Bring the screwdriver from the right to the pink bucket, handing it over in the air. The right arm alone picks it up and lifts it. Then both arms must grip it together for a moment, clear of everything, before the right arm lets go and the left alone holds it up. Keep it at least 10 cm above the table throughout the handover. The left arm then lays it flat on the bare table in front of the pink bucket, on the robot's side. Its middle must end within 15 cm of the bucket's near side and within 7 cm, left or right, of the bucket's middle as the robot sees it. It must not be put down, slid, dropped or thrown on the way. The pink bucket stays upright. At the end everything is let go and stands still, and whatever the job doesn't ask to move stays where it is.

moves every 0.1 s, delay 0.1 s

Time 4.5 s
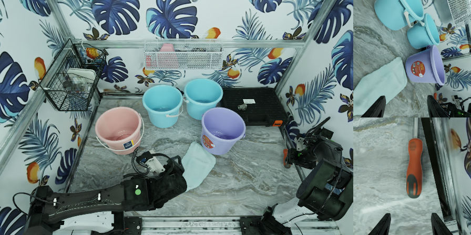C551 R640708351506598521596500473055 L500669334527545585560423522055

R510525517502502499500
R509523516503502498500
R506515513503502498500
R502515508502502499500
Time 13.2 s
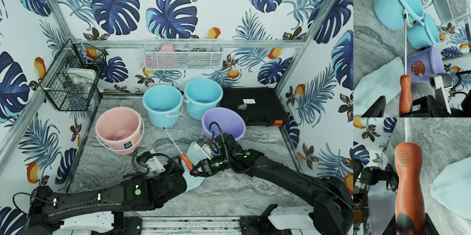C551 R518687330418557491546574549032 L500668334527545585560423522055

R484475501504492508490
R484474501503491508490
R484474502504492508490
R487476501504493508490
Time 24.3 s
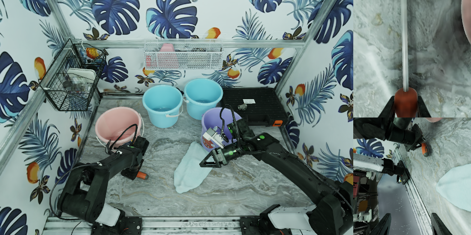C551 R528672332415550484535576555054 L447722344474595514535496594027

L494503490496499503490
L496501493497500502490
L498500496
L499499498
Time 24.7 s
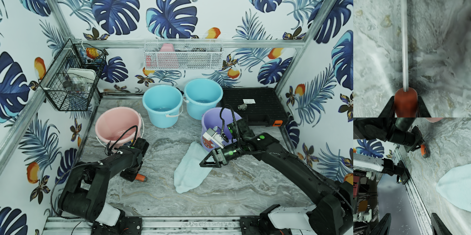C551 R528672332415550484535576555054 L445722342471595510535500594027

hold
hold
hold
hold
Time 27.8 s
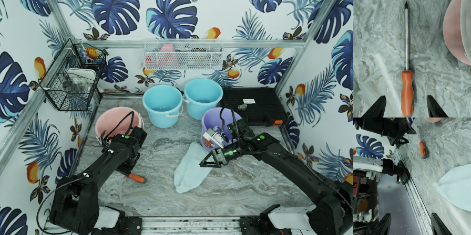C551 R528672332415550484535576555054 L445702341470595510535501594054

hold
hold
hold
hold
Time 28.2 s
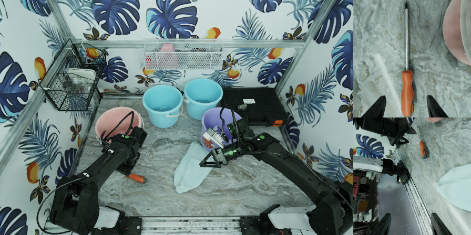C551 R528672332415550484535576555054 L445702342470595510535501594054

hold
hold
hold
hold
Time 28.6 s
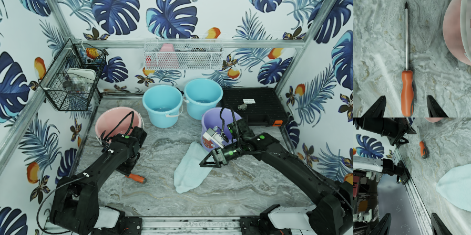C551 R528672332415550484535576555054 L445702342470595510535501594054

done
